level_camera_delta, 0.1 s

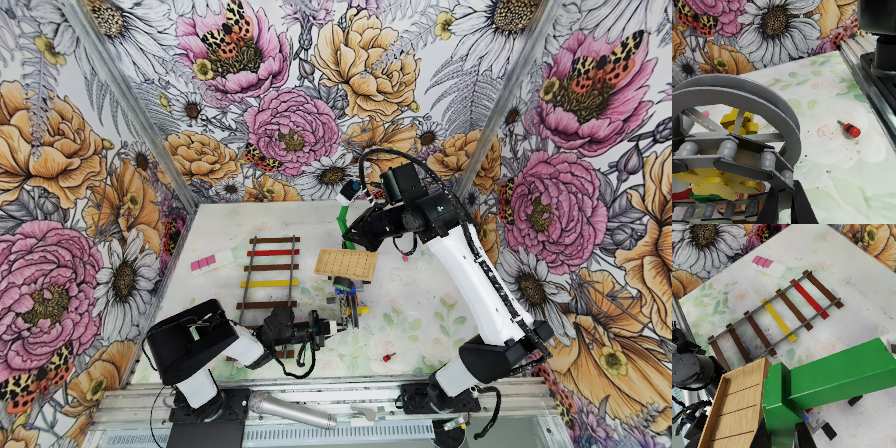R 28 517 392, -69 68 26, 50 19 84, 14. L 13 783 265, 96 21 18, 11 31 -95, 8. Camera 885, 0 77 63, 100 0 0

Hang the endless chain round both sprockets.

R500500500500500500486 L499504500502500499492
